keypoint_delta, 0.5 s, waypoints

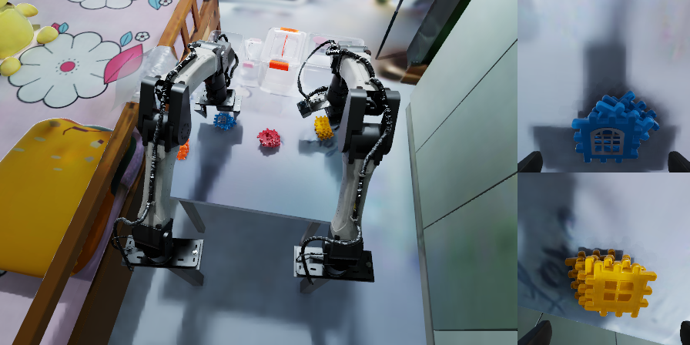R 229 764 598, 0 100 3, -22 -3 98, 94. L -121 783 618, 0 100 -2, 100 0 -7, 94. Camera 828, 0 89 46, 100 0 0

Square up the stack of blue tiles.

R498503497502497491500505491
